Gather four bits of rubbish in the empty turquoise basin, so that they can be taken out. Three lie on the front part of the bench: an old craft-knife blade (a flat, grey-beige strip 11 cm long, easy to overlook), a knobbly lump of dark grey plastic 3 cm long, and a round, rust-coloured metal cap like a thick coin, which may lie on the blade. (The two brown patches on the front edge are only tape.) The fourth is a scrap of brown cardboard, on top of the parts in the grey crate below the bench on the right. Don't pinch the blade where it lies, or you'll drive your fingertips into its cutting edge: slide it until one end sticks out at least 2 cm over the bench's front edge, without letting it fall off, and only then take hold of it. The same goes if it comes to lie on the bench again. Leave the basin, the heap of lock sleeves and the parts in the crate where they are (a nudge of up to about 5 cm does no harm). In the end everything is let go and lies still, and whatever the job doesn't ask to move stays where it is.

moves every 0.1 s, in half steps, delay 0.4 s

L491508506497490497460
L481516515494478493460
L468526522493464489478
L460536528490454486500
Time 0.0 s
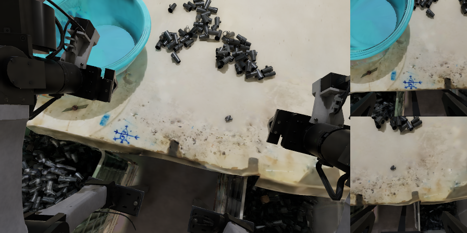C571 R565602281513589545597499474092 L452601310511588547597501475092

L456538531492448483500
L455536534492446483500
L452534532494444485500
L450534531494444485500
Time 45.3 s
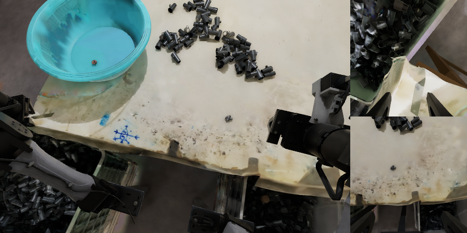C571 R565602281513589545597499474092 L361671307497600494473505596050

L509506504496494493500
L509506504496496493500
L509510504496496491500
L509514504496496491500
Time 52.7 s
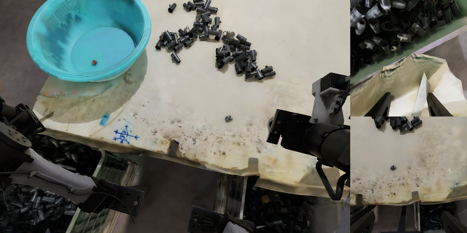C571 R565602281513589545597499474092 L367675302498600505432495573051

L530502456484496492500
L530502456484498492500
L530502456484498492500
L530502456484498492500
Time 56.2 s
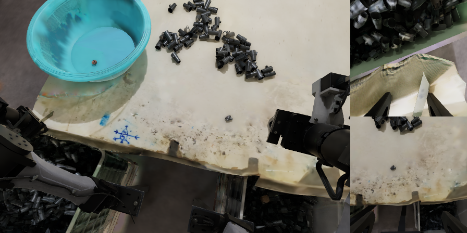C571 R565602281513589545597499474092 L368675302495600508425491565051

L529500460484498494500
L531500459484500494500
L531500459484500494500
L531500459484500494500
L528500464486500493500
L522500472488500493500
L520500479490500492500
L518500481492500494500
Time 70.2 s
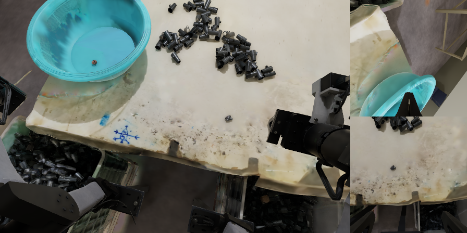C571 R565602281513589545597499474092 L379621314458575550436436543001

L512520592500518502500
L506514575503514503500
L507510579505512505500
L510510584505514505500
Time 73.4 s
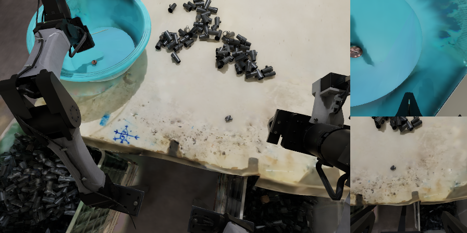C571 R565602281513589545597499474092 L414646387493575566468436570001

L509598535492508494500
L509604518488506493500
L509594502486504495500
L506576499489502497500
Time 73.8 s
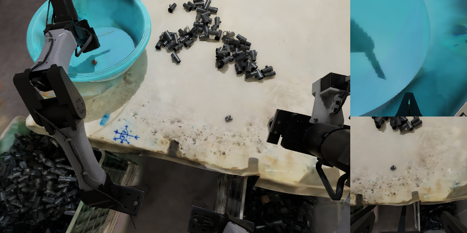C571 R565602281513589545597499474092 L416655393499576565469438572001

L506564499491502496500
L504562499491502496500
L504562499491502496520
L503562497491502496520
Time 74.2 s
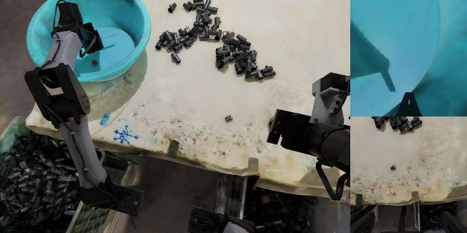C571 R565602281513589545597499474092 L416663397501578563470440574001

L502560493491500496514
L502558493491500496500
L502558493491500496500
L502558493491500496500
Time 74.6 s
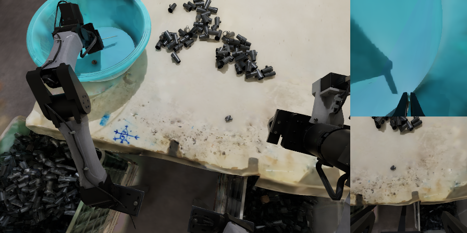C571 R565602281513589545597499474092 L416664397502577563470440574012

L504524493496502499500
L505478495502502501500
L524428482511510510500
L547398466513520518500
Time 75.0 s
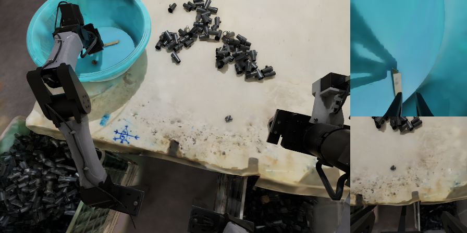C571 R565602281513589545597499474092 L417665397502578562470441575019

L569366452518528524500
L551360479524524521500
L551358479527526524500
L550374469523528527534
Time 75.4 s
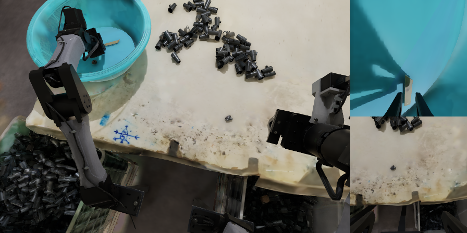C571 R565602281513589545597499474092 L419670394504581559471445578019

L563388446518532531534
L575376443519534535518
L575366445521536536500
L570368440519534536500
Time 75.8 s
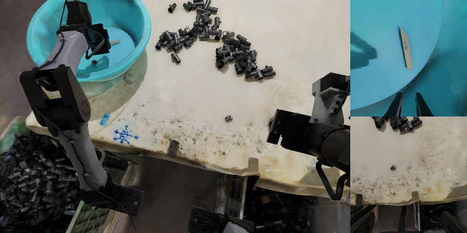C571 R565602281513589545597499474092 L430656388507578562488439578027

L565382431515532537500
L562396423511532536500
L563402421509532537500
L547416429506526534500
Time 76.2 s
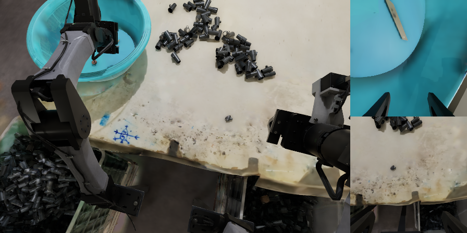C571 R565602281513589545597499474092 L444642381510575565511434574053

L532428439505520530500
L508450455503508522500
L491462471503502514500
L483462481506496509500
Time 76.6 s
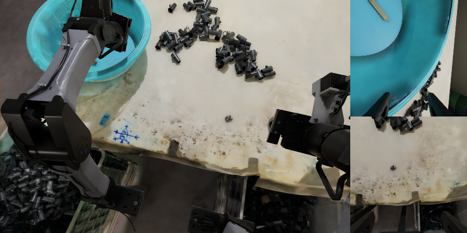C571 R565602281513589545597499474092 L459627373513572568535433565053

L482458486508496506500
L483456488510496506500
L483456488510496506500
L485458489509496504500
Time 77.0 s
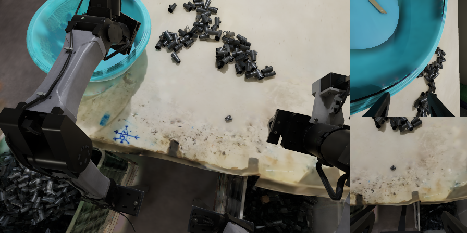C571 R565602281513589545597499474092 L463625368513575565545437563053

L488470493507496502500
L491490498
L496506501
L498510500
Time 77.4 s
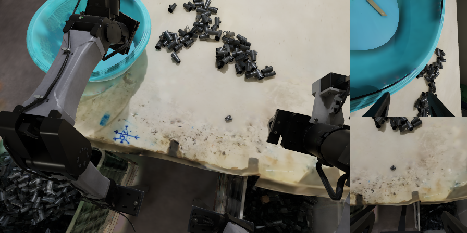C571 R565602281513589545597499474092 L462622367511574567546437562053

L500510502
L500510502
L500510502
L500508502
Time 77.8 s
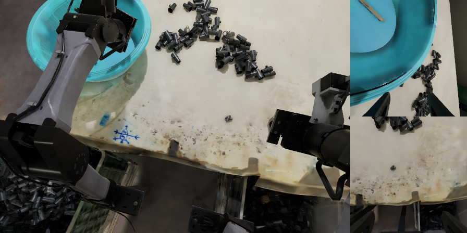C571 R565602281513589545597499474092 L461618366510572569546435561053

L500508502
L502508501
L502508501
L500508502
R508506500500504500500 L500508502
R531522499499514502500 L500508502
R563546495497528505500 L502508501
R602576488496546507500 L502508501
R632600476496560509500 L502508501
R652622457496572509500 L500508502
R660638432496582509500 L500506500
R656648404498588509500
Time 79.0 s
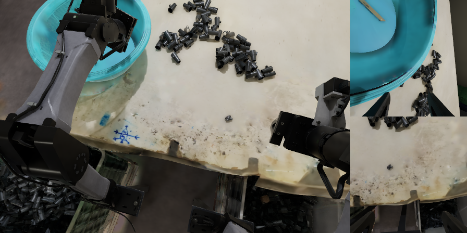C571 R570606279514590541594500467092 L461618366510572569546435561053

R641654377499592506500
R619654356499592506500
R590648344499590504500
R561636345499586502500
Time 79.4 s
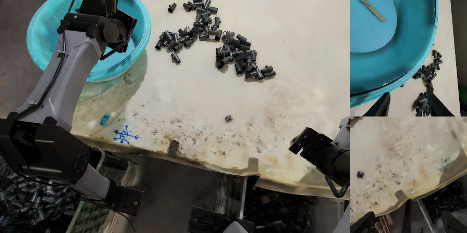C571 R591628268519594528575505434092 L461619366510572569546436561053

R533622358498576500500
R516602379498566499500
R508578405498552499500
R507550436497536497500
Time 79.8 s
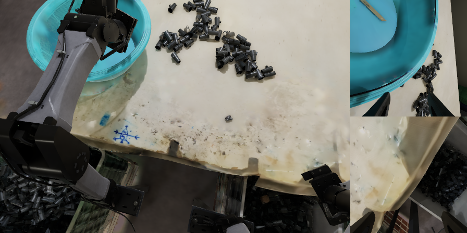C571 R605654243521597515534508406092 L461619366510572569546436561053

R510526465497522495500
R508512482497512497500
R503510487498508499500
R499510488496508501500
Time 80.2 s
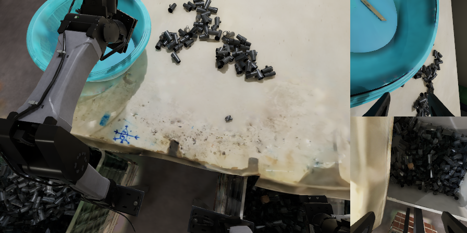C571 R605669225521597508502508400092 L461619366510572568546436561053

R495510489497506503500
R493510487497506503500
R493510489497506503500
R494510491
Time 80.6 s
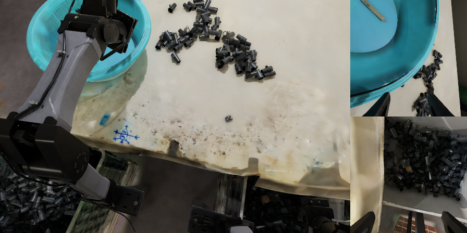C571 R607670223524597507497508400092 L461619366510572568546436561053

R499504496
hold
hold
hold
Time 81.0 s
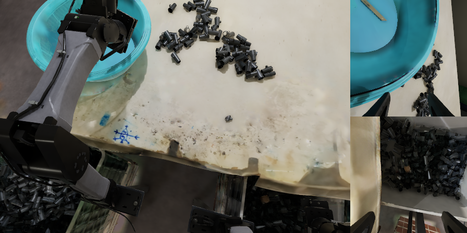C571 R607671222524597506495507400092 L461619366510572568546436561053

hold
L520500489501512506500
L538502478502522510500
L561500464504536516500
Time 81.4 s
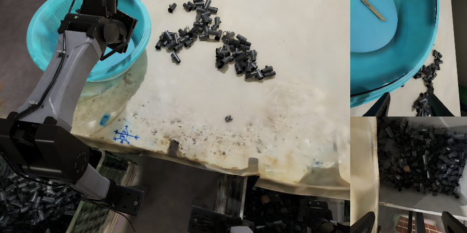C571 R606672221523597505494506400092 L461619366510572568546436561053

L580486456509546520500
L562464468514538515500
L562454466516540517500
L564458466517544519500
L553466471514536515500
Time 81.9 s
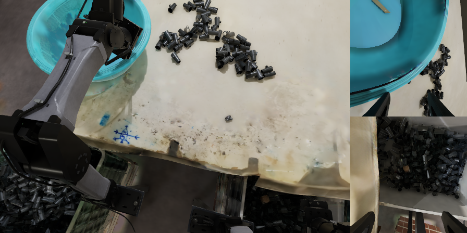C571 R606672221523597505494506400092 L466626362512576563554441561053

L561470464513540518500
L564472460513544518500
L551472465512536516500
L558472459510540516500
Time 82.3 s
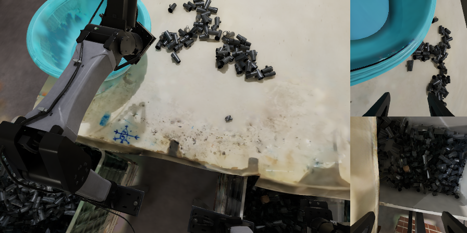C571 R606672221523597505494506400092 L476625357518576562568445548053

L561474454511542518500
L548476460508536517500
L555478454509540518500
L556480449507542519500
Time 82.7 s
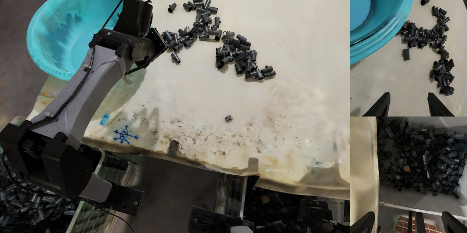C571 R606672221523597505494506400092 L485625353524577559579449534053

L545478456506536515500
L552478452506540517500
L558476453509542518500
L548472461508536515500
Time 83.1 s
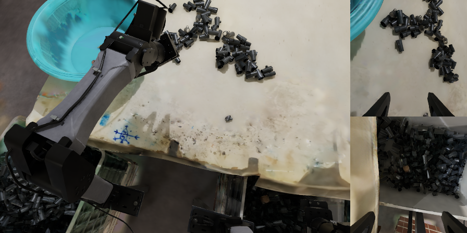C571 R606672221523597505494506400092 L494626348529578556587454519053

L556472462510540516500
L559474463509542518500
L548478470508534515500
L559488465507538519500
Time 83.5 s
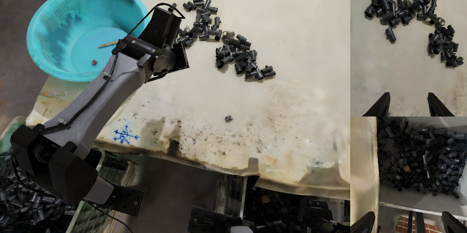C571 R606672221523597505494506400092 L503627341532580550592461503053

L558500461503542522500
L548500470503534520500
L554500466503538522500
L556500462504540524500
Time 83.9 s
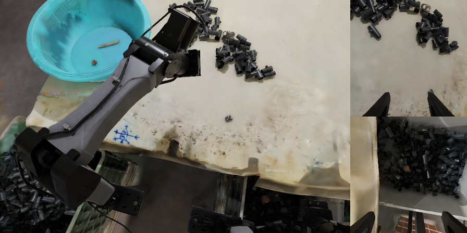C571 R606672221523597505494506400092 L512625336536580547593467485053

L544498471505534519500
L549502463505538521500
L551504463504540524500
L543500473505532519500
